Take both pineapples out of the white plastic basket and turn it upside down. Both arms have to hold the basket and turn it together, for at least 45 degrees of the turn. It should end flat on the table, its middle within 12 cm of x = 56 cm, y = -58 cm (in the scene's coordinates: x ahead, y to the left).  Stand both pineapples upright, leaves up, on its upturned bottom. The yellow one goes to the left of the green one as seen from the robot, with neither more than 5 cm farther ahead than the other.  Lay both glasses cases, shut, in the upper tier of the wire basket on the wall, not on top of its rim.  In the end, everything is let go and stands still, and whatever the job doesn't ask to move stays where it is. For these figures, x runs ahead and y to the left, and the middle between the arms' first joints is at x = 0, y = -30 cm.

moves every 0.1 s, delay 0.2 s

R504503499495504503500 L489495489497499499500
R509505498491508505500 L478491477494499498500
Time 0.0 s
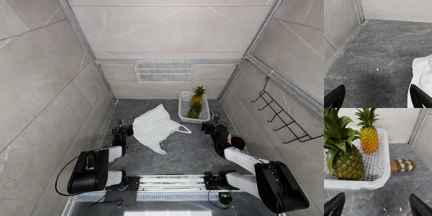C551 R594666357512533593599497488093 L426679355472542586596506528093

R514499501488514510500 L474488466492489497500
R519489504487519513500 L479492460490481497500
R524485507486525516494 L490504457486476494500
R529487506484529518494 L489509454484471493500
R534498510481533520494 L487507453486467492500
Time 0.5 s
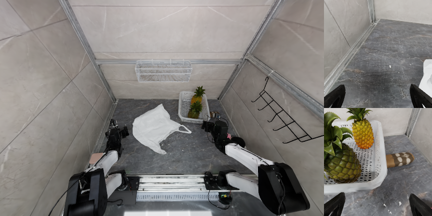C551 R596665359518545588597504478092 L418673346464546581592505538093

R537510512479535522500 L486503453489465492500
R540521517478538523500 L487504451490464491500
R541525520479539524500 L487504449491463491500
R540528523481540524500 L488504447492461491500
R538531523482541524500 L490504445493460490500
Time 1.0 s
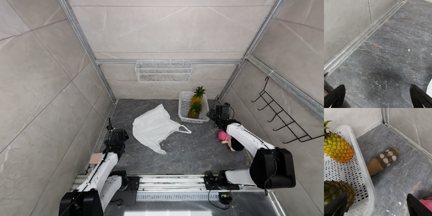C551 R608660370534566567578520441086 L417676331447563557575504566093

R532535523483542524500 L491505444493459490500
R526539523483542525500 L492506442494458489500
R521540521485539523500 L493506443495460490500
R518539518486535521500 L494504445496461490500
R513531510489526516500 L494503456497468493500
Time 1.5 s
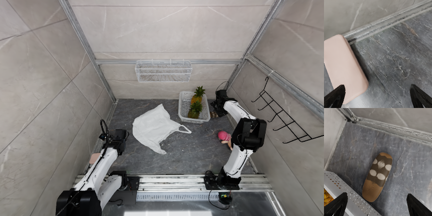C551 R623669389537585537534525409086 L415679314440576525539501592093

R509522505492518511500 L495503466498475494500
R503515492492511507500 L497501478498485496500
R500509489493506504500 L498499486498491498500
R500509487493504502500 L499498491498495499500
R501509489494503501500 L500497493498497500500
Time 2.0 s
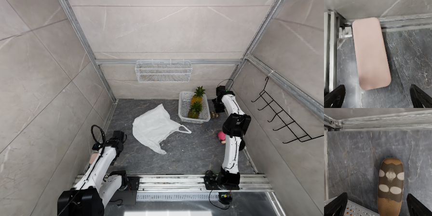C551 R628677399530592525505524403086 L413682303442581505508500600093

R502510492495502501500 L499497494498498501500
R502510493495502501500 L499496494498498501500
R502509494496501500500 L499496496
R502506496 L499496497
R501502497 L498497499
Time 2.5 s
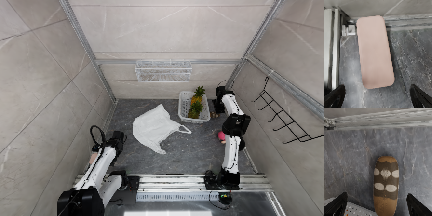C551 R628678397529593521503521402086 L414682301443582503506501600093

R502501498 L498498499
R501501498 L498498500
R501501498 L499498501
L498498501
L499499501
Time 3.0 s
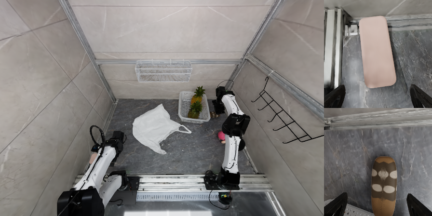C551 R628679396529594519502519402086 L414681301443582501505502600093

R501497501
R501496502
R501496502
R501496502
R501496502
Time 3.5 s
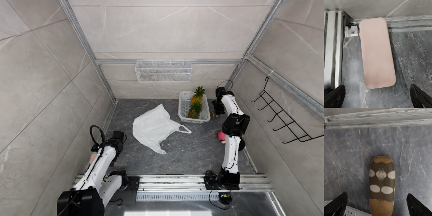C551 R628680396529594518502518402086 L413681301442582501505502600093

R500496502
R500497502
R500497502
R500497502
R500497502
R500497501
R502507502499500500500 L493507504501498500500
R504518502497500500500 L487514507503495500500
R506529501495501500500 L481522506502493500500
R507542498491501500500 L480528504500493500500
R506545496489500501500 L481527504499495499500
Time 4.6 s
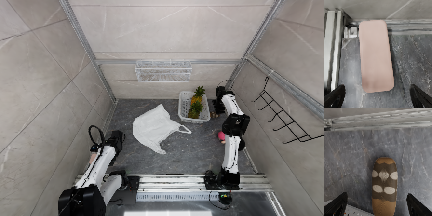C551 R629679397530593519502520402086 L411682302442581501500499600093

R504540496490500501500 L483524504
R502530495492500500500 L485521503500500499500
R501523495494499500500 L487520502
R500521494494499500500 L492519501500502498500
R500523494495499501500 L496518501
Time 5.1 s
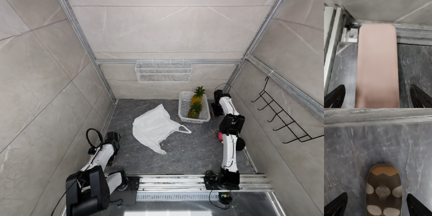C551 R631690398530594513501513401086 L403691301441581494491500600093

R500523494495499501500 L501517501499502497500
R499522494495499501500 L503518499498502497500
R499518494495499501500 L504515499498502497500
R499517494495499501500 L504511498499502497500
R499517493495499501500 L504508499499502497500
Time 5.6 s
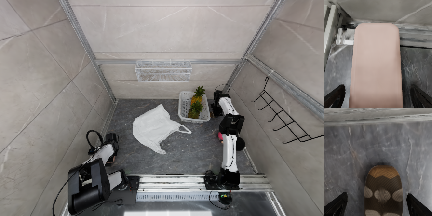C551 R631692398530594513501513401086 L401695301441580493490501600093

R499517493495499501500 L504507498499502497500
R499516493495499501500 L504507497499502497500
R500513495496499501500 L504507497498502497500
R500507497 L504506498499501497500
R500502498 L503504499
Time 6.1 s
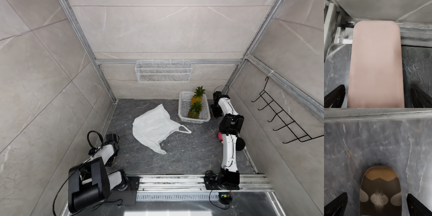C551 R631695397530595510502510401086 L401696301441580494491501600093

R499498499 L502503499
R499497500 L501502499
R499497500
R499497500
R499497501
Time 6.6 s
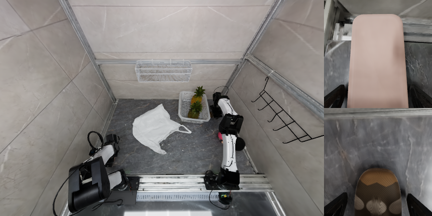C551 R631697397530595509502509400086 L402698301443582494492502600093

R499497501
R499498501
R499497501
R499497501
R499498501
R499497501
R500498501
R500498501
R500498500
R500498500
R500498500
R500498500
R500498500500500499475 L500500500500500500481
R500498500500500499475 L500500500500500500481
R500498500500500499486 L500500500500500500489
R500498501
R500498501
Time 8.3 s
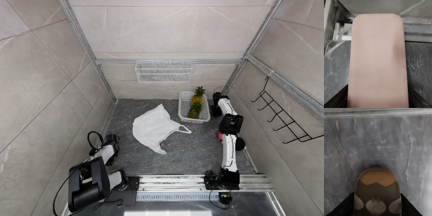C551 R631697396529595509502509400062 L402698301443582494492502600075

R501498501
R501498501501501499460 L500500500500500500460
R501498501501501499460 L500500500500500500460
R501498501501501500460 L500500500500500500460
R501498500500500500460 L500500500500500500460
R501498500500500500460 L500500500500500500460
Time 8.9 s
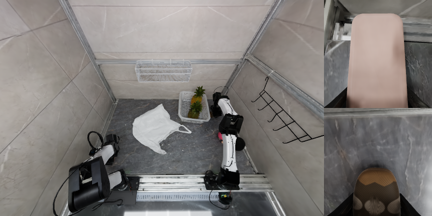C551 R631697396529595509502508400059 L402698301443582494492502600068

R500498501 L501500498499500500490
R501498501 L501500496498500499490
R504491500501499499490 L504490495497500499490
R507483498501497498490 L507480494496500499490
R510476498501495498490 L509466501498502500490
R514470498502492497490 L509454511501504501490
R516470500502488496490 L513461526502515502490
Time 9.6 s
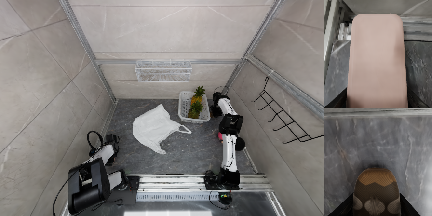C551 R631696396529595509503508400059 L403696299444582491492505600068

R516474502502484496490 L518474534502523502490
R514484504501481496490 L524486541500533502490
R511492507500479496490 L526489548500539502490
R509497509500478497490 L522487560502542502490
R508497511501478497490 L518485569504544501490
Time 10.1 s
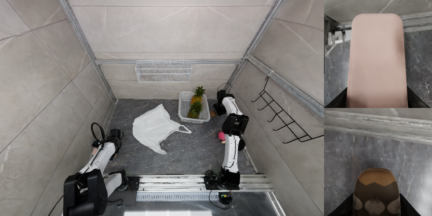C551 R636688395531594513518508402059 L409687309443582506516504599068

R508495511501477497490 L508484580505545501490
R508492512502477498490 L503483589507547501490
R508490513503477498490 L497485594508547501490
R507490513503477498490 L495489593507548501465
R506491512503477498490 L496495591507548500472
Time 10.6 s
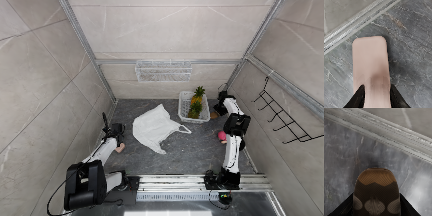C551 R639690397531594517541503409059 L413686331454583531562505578031

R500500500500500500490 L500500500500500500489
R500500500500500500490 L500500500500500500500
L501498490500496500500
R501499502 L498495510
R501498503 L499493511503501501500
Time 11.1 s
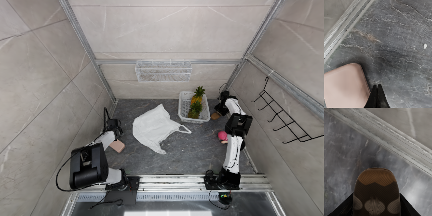C551 R641690397530593519552500415059 L411690343465586538579505561000

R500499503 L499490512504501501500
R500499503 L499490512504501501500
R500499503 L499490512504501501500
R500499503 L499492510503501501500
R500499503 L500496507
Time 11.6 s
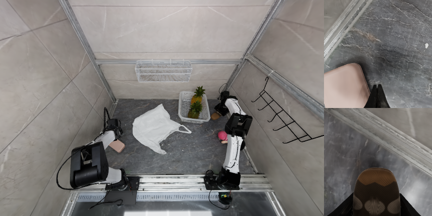C551 R641690397530594518552500415059 L411690343465586537579506561000

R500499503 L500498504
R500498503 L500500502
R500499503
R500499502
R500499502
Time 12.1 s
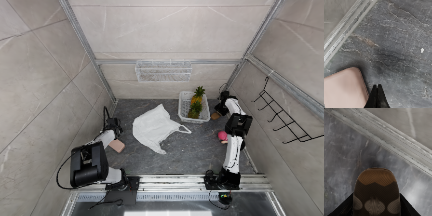C551 R641690397530593519552501415059 L410688345465585539579505561000

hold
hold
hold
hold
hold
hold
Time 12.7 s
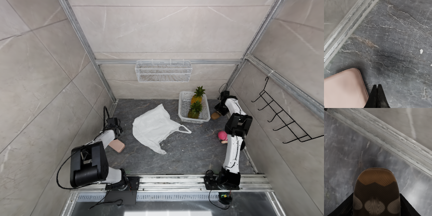C551 R641690398531593520552501415059 L410688345465585539579505561000

hold
R500501502500495500490 L499486498500499500514
R501501505500490500490 L498472497500497501505
R503500507500484499490 L502465484508491507540
R505500508500480499490 L506464469517484513540
R508500508500479498490 L513477448521479518540
R509500507500479498490 L515490439523475521540
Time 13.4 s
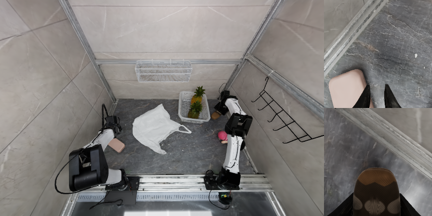C551 R641689400529593523560501420059 L410681345461581543577504563031

R508503506500481499490 L510498444524475522540
R506506506500482499490 L506498451526475522523
R505512506499486500490 L501498463525477521506
R504516505499489500490 L501498471524479520500
R503522504498492501490 L499499480518483517500
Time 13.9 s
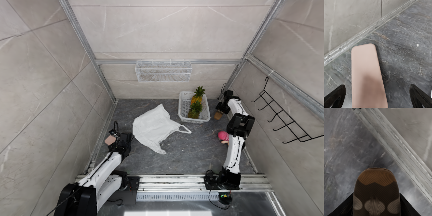C551 R644689402524592530577500436059 L422681326437558552566504575092

R503528503497495501490 L497500484513488513500
R503527501497497502490 L493496487509491509500
R502523500497498502490 L492494489507494506500
R502516499 L492495490503496506500
R503513500 L493496491501497505500
